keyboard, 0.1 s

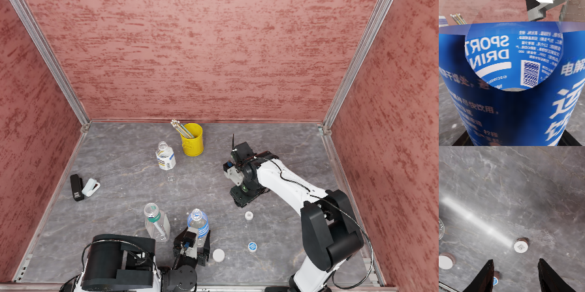R 89 784 410, -12 99 10, 79 3 62, 46. L -60 813 307, 27 11 96, 96 1 -27, 62. Camera 886, 1 77 63, 100 -1 0

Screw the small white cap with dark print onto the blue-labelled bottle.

R> d1 f8 s5 k1 L> x41
